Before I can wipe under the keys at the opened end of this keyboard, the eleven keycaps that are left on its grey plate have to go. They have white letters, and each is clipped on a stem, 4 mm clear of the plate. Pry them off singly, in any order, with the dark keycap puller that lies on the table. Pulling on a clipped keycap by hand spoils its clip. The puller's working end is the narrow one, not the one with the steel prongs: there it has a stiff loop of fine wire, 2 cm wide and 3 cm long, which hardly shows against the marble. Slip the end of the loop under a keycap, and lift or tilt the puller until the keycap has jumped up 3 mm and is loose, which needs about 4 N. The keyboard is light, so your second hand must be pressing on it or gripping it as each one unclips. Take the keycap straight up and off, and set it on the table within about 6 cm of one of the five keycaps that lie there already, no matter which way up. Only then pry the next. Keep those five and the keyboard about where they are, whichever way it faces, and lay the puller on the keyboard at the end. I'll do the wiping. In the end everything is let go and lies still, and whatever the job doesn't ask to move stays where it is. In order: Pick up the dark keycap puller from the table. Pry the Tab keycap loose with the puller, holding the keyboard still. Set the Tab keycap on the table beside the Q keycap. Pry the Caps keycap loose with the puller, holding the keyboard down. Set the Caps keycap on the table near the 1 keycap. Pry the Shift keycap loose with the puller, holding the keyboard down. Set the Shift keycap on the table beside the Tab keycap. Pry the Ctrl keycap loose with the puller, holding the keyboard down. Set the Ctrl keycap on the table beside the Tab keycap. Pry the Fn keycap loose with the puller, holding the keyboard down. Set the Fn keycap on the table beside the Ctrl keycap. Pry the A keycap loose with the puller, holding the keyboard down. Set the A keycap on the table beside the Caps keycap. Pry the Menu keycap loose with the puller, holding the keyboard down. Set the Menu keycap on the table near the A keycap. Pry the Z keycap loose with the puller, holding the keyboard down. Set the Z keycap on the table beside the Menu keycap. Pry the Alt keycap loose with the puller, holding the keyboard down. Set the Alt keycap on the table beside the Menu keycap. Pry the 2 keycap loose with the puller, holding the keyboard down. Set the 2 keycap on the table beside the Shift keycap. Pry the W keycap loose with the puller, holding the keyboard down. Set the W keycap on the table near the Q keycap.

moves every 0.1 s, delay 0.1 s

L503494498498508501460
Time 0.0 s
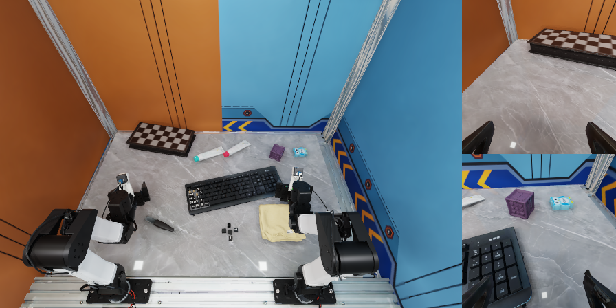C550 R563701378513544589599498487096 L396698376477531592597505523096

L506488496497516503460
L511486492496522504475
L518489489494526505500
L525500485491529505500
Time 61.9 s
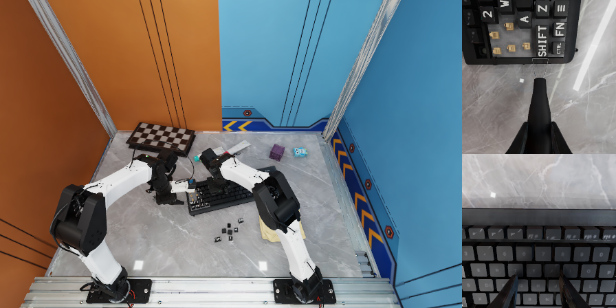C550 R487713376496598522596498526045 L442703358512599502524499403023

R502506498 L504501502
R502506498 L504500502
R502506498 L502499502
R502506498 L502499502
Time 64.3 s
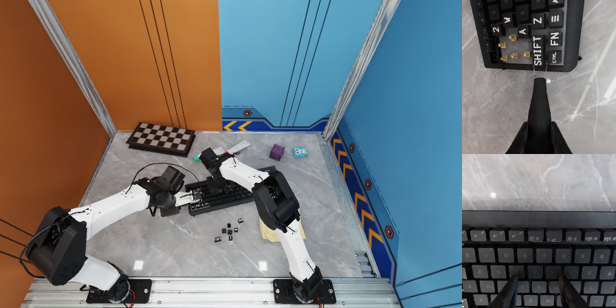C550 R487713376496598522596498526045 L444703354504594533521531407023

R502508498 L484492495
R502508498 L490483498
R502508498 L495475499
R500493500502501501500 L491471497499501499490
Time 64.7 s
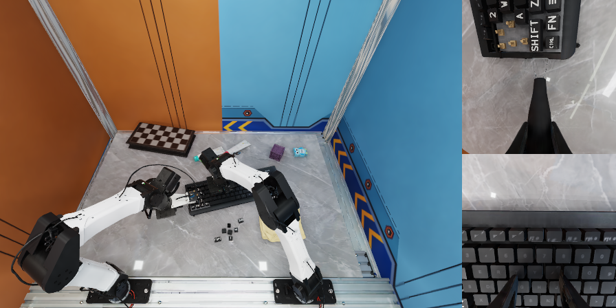C550 R487713376496598522596498526045 L441702352503595531522530407023

R498478502505501503500 L485469495496501498490
R497464504507501505500 L478472489492500497490
R497461505508501506500 L481480488493501498490
R486456498507501505500 L476486480490502497490
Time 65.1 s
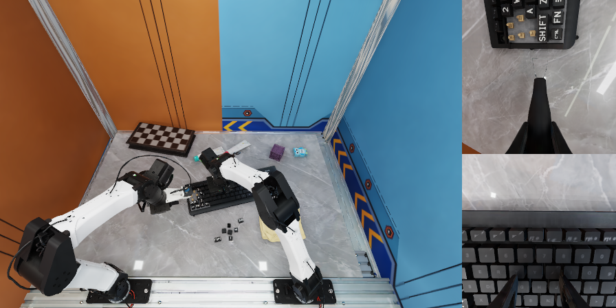C550 R487713376495597522596499526045 L437694352505597526525524406023

R476452492506501504500 L470490474487503496490
R474451490505501504500 L470490476488502496490
R466458484504501502500 L473491476488503496490
R466473477501502500500 L476493475488505495490
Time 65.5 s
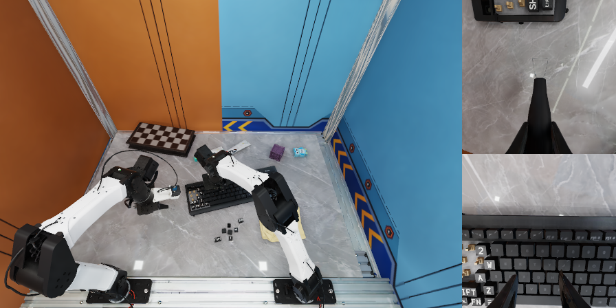C550 R480705375492596525596501528045 L428693346507599512527510404023

R472483477499503498500 L478495477489504495490
R473493475498503497500 L485495483494504497490
R478495478498504497500 L495495489497505498490
R479493481499504498500 L500494494500505498490
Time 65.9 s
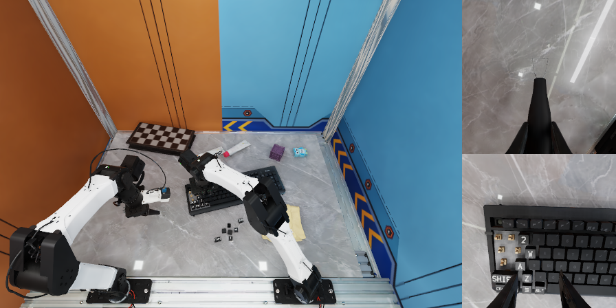C550 R469706369494597522596500528045 L422693341511599502527499404023

R483490485500504499500 L500494496501503498490
R488491488501504499500 L500494498502503499490
R492491491501504499500 L499495498
R494492494501503499500 L499495499
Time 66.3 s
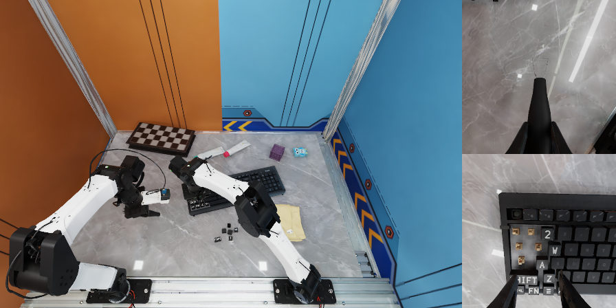C550 R464709365496598520596498527045 L423692341512599502525499403023

R495491495502503500500 L499496499
R495490495502502500500 L499498500
R494489495502502500500
R494491495
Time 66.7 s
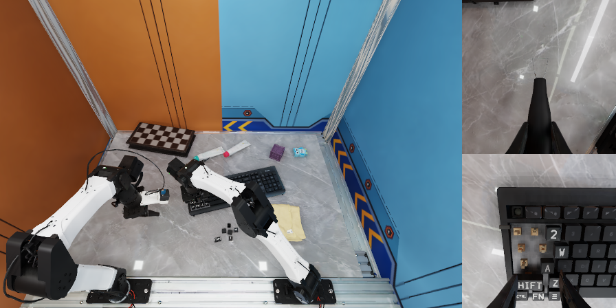C550 R463711364497598519596498526045 L423691340512599503523500403023

R493493494
R495492494
R496492494
R496492494
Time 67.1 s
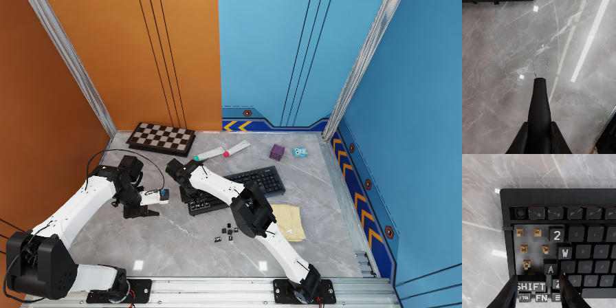C550 R462711364497598520597497526045 L423691340512599503523500403023

R496492494
R496492494
R496492494
R496492494
R498493496
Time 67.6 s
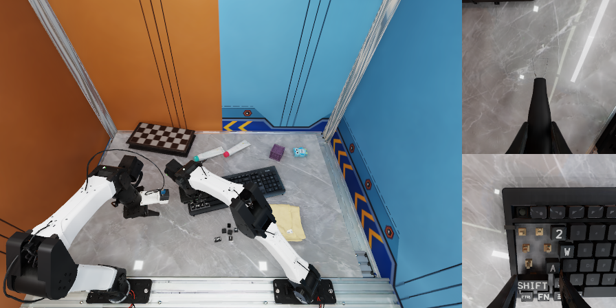C550 R461711363498598520597497525045 L423691340512599503523500403023

R501493500
R502493503
R502493504
R501493504
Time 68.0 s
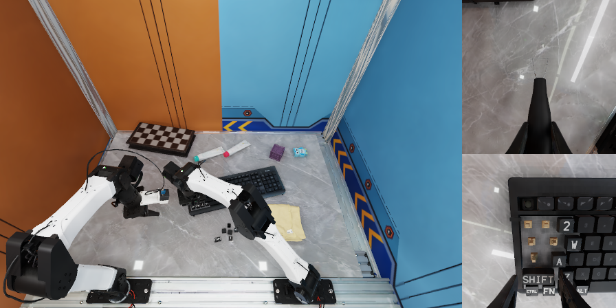C550 R461711362498598519597497526045 L423691340512599503523500403023

R501493503
R500494502
R500494502
R500494502
R500494502
R500495502
R500495501
R500495501
R500495501
R500496501
R500498501
hold
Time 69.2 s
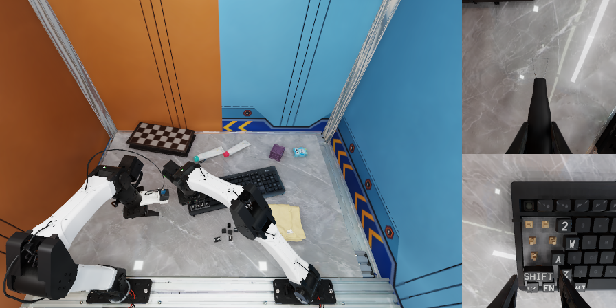C550 R460709362497598521597497525045 L422691340512599503523500403023

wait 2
R500503500
R500504500
R500506500
R500508500
R500510500499500499500
R501512500
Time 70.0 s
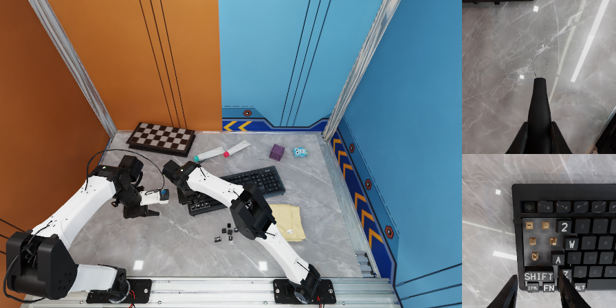C550 R460709362497598521597498525045 L423691340512599503523500403023

R501512499
R501511499
R501512499
R501511499
R500511499
R501511498
R501511498
R501511498
R501510498
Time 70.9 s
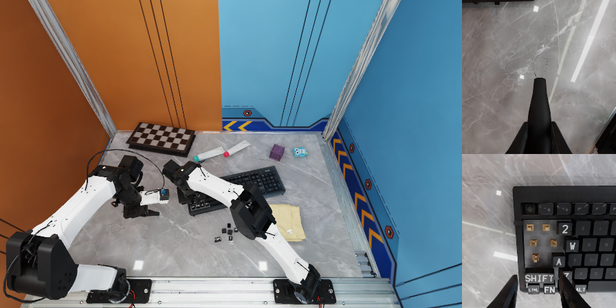C550 R460710363496598521597498525045 L423691340512599503523500403023

R501509498
R501507498
R501503499
hold
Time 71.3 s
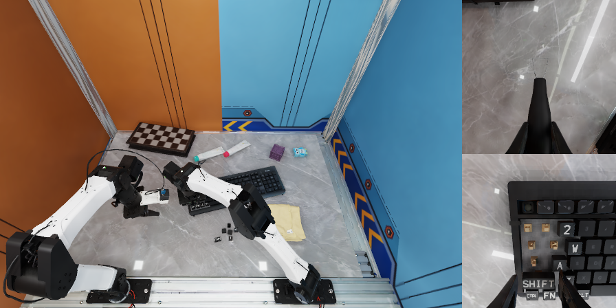C550 R460712362498598520597497525045 L423691340512599503523500403023

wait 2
R500498499500500500495
R500496500500500500495
R500496500500500500494
R499495500500500500494
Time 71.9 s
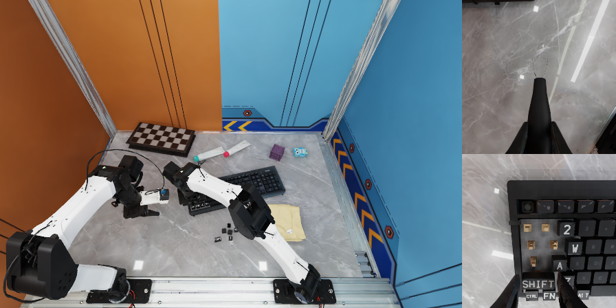C550 R460712362498598520597497525039 L423691340512599503523500403023

R499492500501500501494
R499489500501500501494
R499482501502500502494
R498476501503500503495
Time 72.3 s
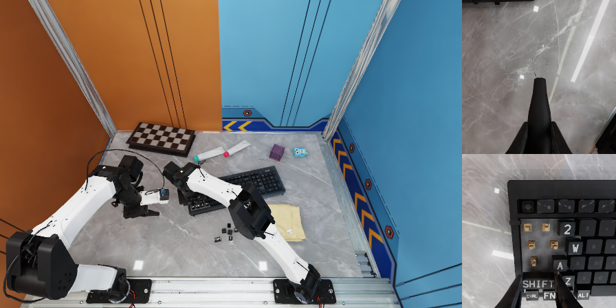C550 R460712362498598520597497525034 L423691340512599503523500403023

R498469501504499504495
R498462501504500505507
R499463501504500505500
R498464501504500505500
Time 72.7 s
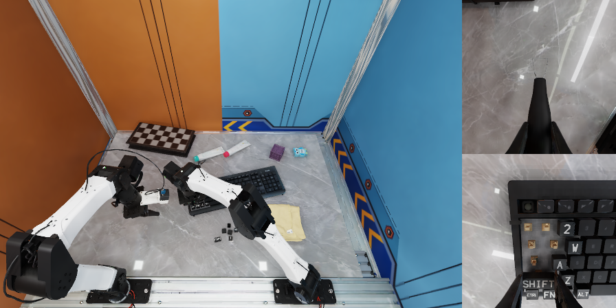C550 R460711362497598520597497525034 L423691340512599503523500403023

R498468501504500505500
R498471501504500504500
R498473501503500504500
R498473501503500504500
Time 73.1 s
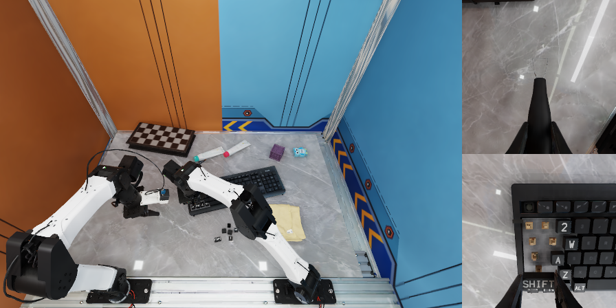C550 R460709362497598521597498525034 L423691340512599503523500403023

R498475501503499504500
R498482502503500503500
R498491501
hold
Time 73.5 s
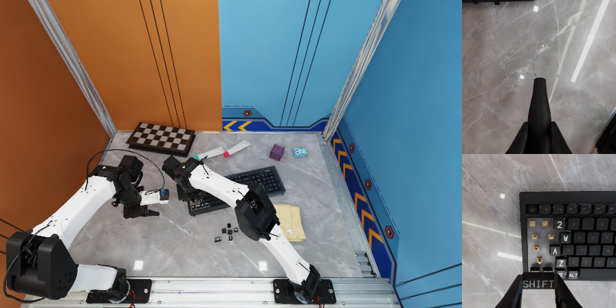C550 R460702363493597524597501525034 L423691340512599503523500403023

R499504500
R500504501
R500504501
R500505500
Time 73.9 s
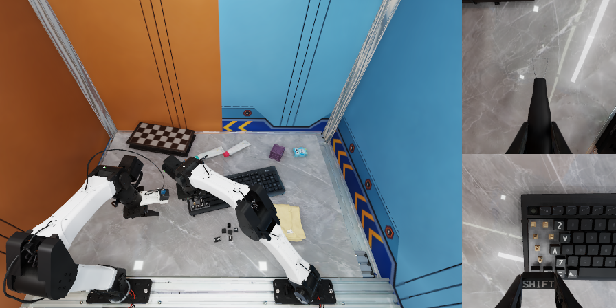C550 R460701363493597524597501525034 L423691340512599503523500403023

R500506500
R500506500
R500506500
R500505500
R500505500
R514503494
R527500488499500499500
R532497484
R533484487501500502500
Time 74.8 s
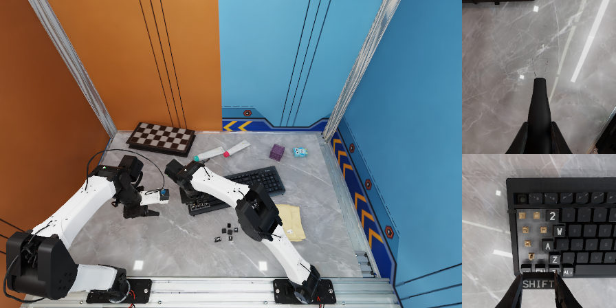C550 R468707358500598519597495525034 L423691340512599503523500403023

R530477492504499506500
R535481489503499505500
R538488486502499504500
R537493485502498504500
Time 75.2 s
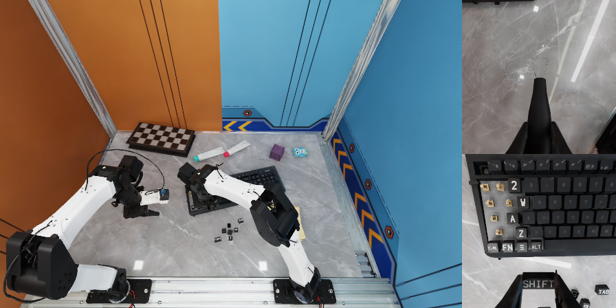C550 R479704353499598520597496524034 L423691340512599503523500403023

R537495484502498504500
R536496484501498504500
R535497485501498504500
R535499485501498504500
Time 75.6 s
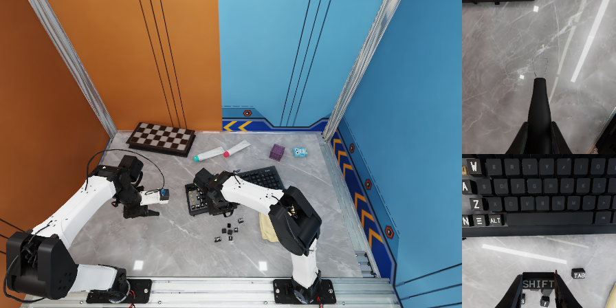C550 R493705348500598520597495524034 L423691340512599503523500403023

R523499489501498504500
R523502488501497504500
R523505488501497504500
R530508484500498503500
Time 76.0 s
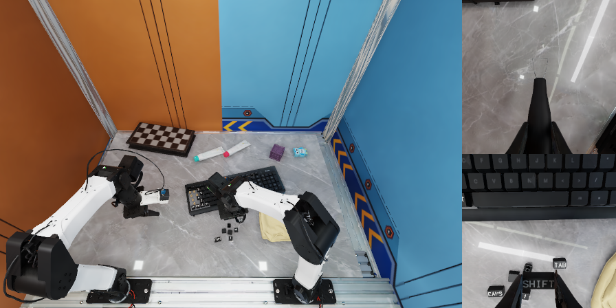C550 R502707344500598520597495524034 L423691340512599503523500403023

R524505487500498503500
R515506492501498504500
R509509494502497504500
R508511494501498504500
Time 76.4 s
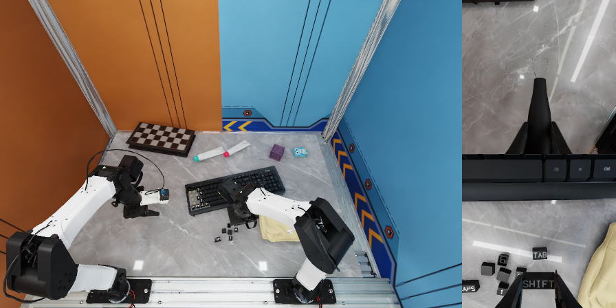C550 R510710341501598520597495524034 L423691340512599503523500403023

R507509494501498504500
R505505497501498505500
R503503497502498505500
R501504498501498504500
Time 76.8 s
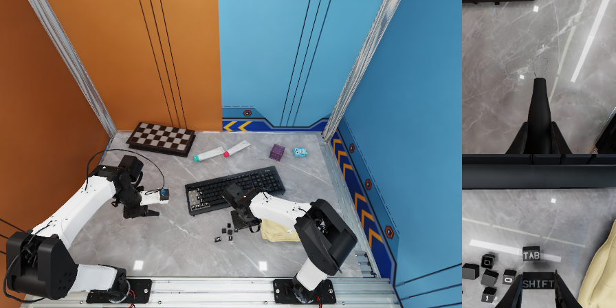C550 R513714339500598520597495524034 L423691340512599503523500403023

R500505497501498504500
R499506498501499503500
R500507497500499503500
R500505497
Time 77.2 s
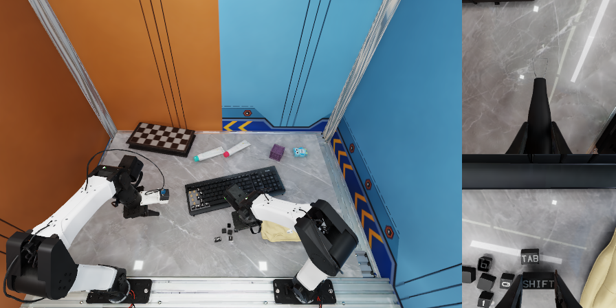C550 R513715340499598521597496525034 L423691340512599503523500403023

R500504496
R501504496
R502504495
R502504495
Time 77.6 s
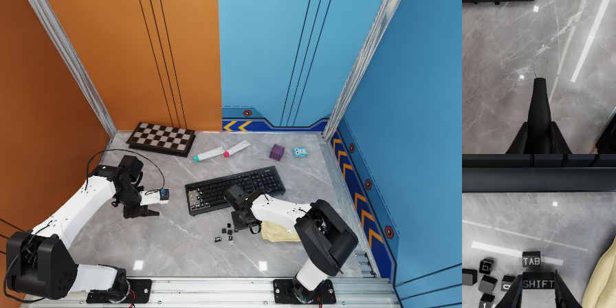C550 R512715340498597522597496524034 L423691340512599503523500403023

R502504494
R502502495
R500500498
R499498500
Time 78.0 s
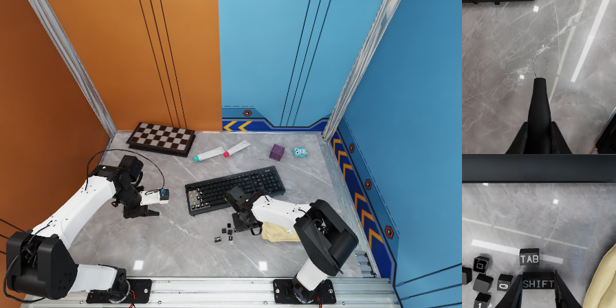C550 R513717338498598520597497525034 L423691340512599503523500403023

R499497501
R499497501
R500498501
hold
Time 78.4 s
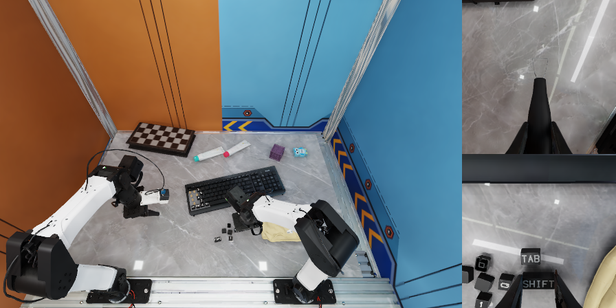C550 R513716339497598520597498525034 L423691340512599503523500403023

hold
hold
R500498500501500500514
R499496501501500501509
R497485503504500504500
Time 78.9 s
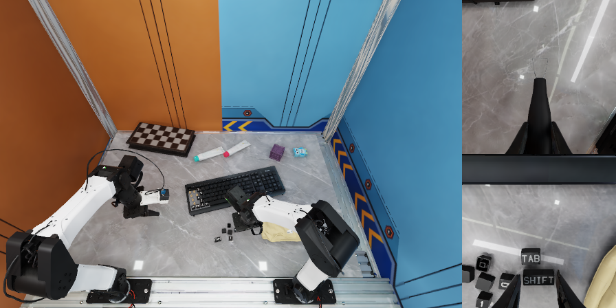C550 R512716339496598521597498525046 L423691340512599503523500403023

R496476505507500506500
R494468507510500508500
R494466507510500508500
R492467511505500504500
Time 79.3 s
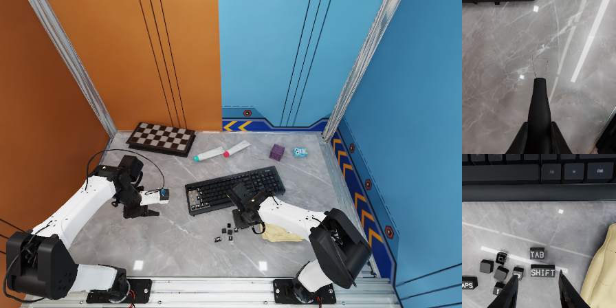C550 R510706341487594531597505526044 L423691340512599503523500403023

R490467516501500500500
R489471517
R485480524496500496500
R484494525492500493500
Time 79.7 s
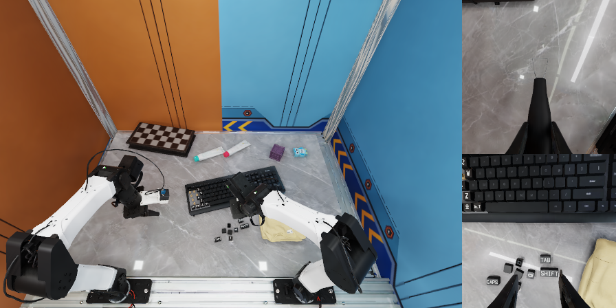C550 R506695347484593534596507526044 L423691340512599503523500403023

R482500530490500492500
R480504531490499493500
R480506530491499494500
R480509529491499494500
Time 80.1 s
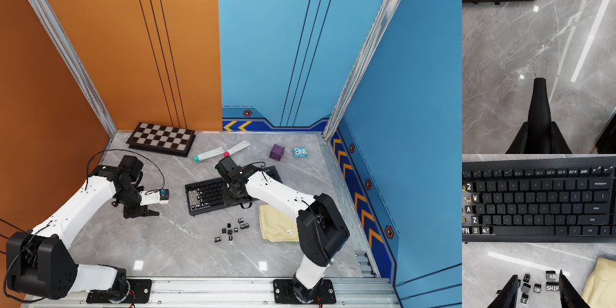C550 R499694359490596528597503525044 L423691340512599503523500403023

R480515528491499493500
R481519528490499493500
R482521527490500493500
R485529523491500494500
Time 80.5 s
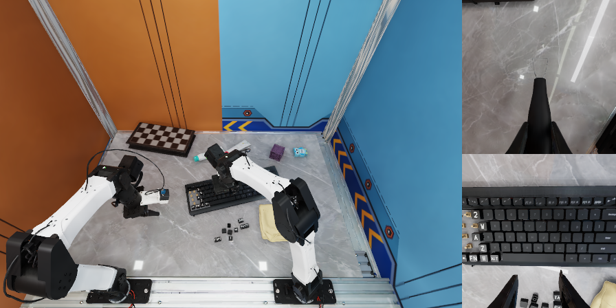C550 R491698371494597522597501525044 L423691340512599503523500403023

R488536519493500495500
R494530508494499496500
R498524502495499497500 L512500508
R499517500497500498500 L525499516
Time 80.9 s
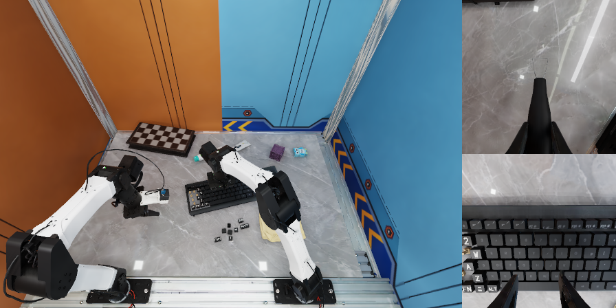C550 R488706375497599517597498526044 L423691341512599503524500403023

R499514501 L531499521
R499516501 L534501523
R499518501 L533503523501496500490
R500520500 L532504522501496500490
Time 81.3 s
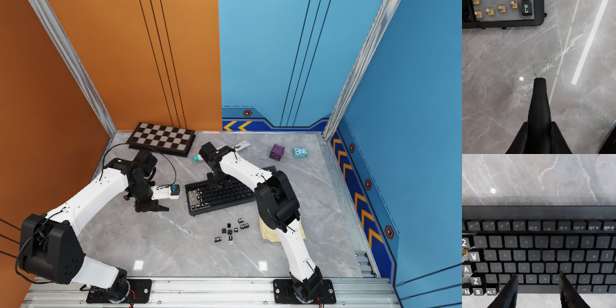C550 R488706376496598518597499526044 L433692347512599501521499402023

R501521499497500498500 L527504519501496501490
R501522498497500498500 L519508514502496501490
R502521498497500498500 L513511509502497501490
R501520498497500498500 L509513506501497501490
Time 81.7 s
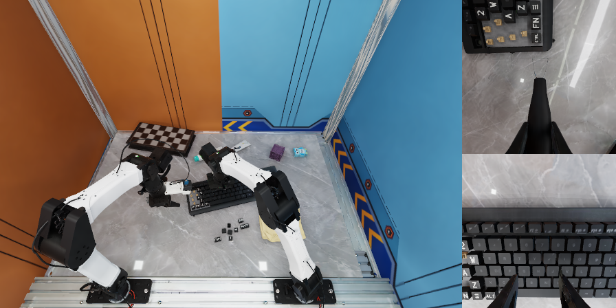C550 R488708376496598518597499526044 L441694352512599502522499403023

R501518498497500498500 L507514504
R501518499497500498500 L505515502
R501518498497500498500 L504515500
R501519498497500498500 L503514498
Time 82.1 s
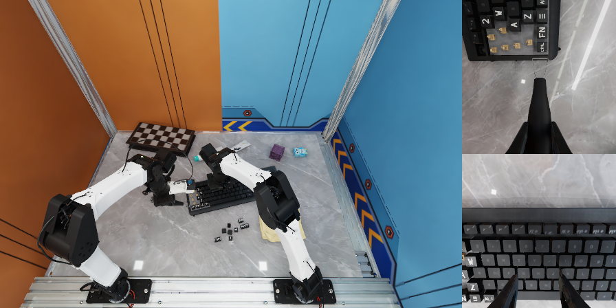C550 R488708376496598518597499526044 L443697354513599503524500403023

R501521497497500497500 L502511498
R501523497497500497500 L501508497
R501523498497500497500 L500506497
R501521498497500497500 L499506496
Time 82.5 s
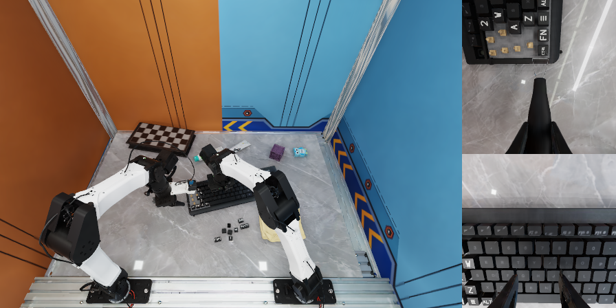C550 R488710376496598518597499526044 L444698354513599504524501403023

R501519498497500498500 L499506496
R501517498497500498500 L499506496
R502516497497500498500 L499505497
R502515497497500498500 L499504498
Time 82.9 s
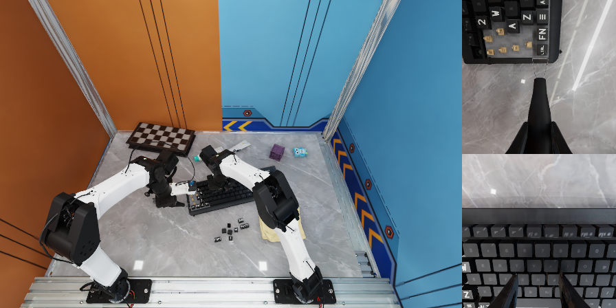C550 R488711376496598518597499526044 L443699353512599503524500403023

R501514497497500498500 L500502499
R501510498
R501507499
R501507498
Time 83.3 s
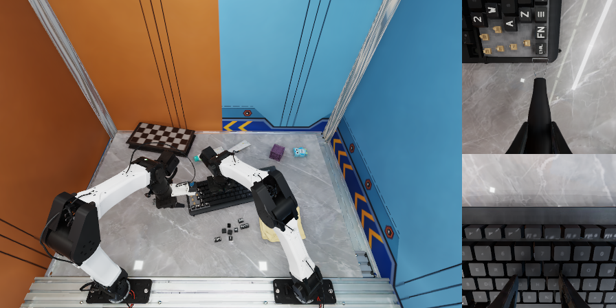C550 R488713375497599516597499526044 L443700353511599503525500403023

R501507499
R501506499
R501506499
R501506499
R501506499
R501506499
R501506499
R500506499
R500506499 L500502500
R501506500 L500504500
R500506500 L500506501499500500490
R501506500 L500506501
R500506500 L500506501499501500490
R500506500 L501505501499501500490
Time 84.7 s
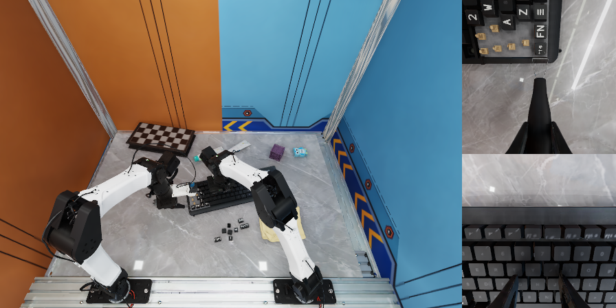C550 R488713375497599516597499526044 L443702353511599502525499403023

R501506500 L501504501
R500506500 L502504502
R500506500 L503502502
R500506500 L504501502
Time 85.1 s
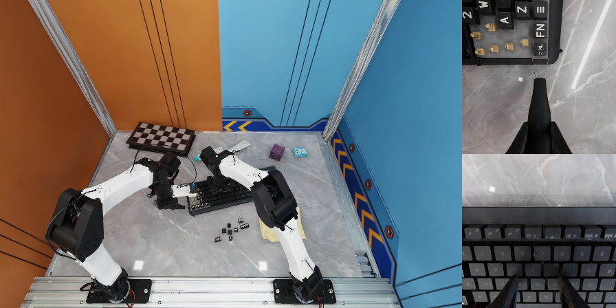C550 R488713375497599516597499526044 L443703353510600500525498403023

R500506500 L505501502
R500506500 L505501502501502499490
R500506500 L504500502
R500506500 L503500502
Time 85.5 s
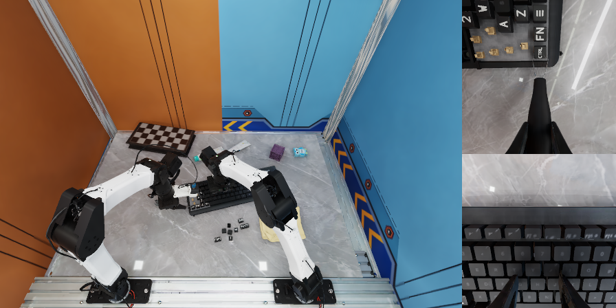C550 R488713375497599516597499526044 L444704353510599501524498403023

R501506500 L503500502
R500506500 L502500502
R500506500 L502500502
R501506500 L502500502
R500506500 L502500501
R500506500 L502500501
R500506500 L502500501
R501506500 L502500501
R500506500
R500506500
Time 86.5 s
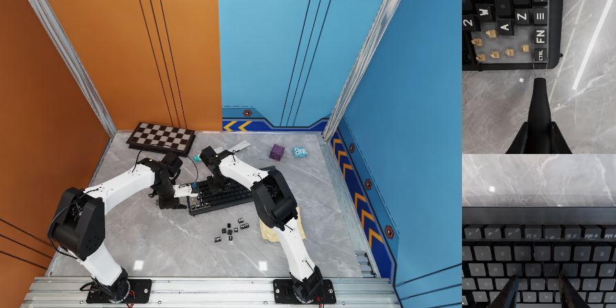C550 R488713375497599516597499526044 L445704354511599501523498403023

R500506500
R500506500
R501506500
R500507500499500499495 L502500498506500501490
R500507500499500499495 L503500495512500503490
R501507500499500499494 L503500491518500505490
R501507500500500499494 L503500490521499505490
R501507499500500499494 L504501490522499505490
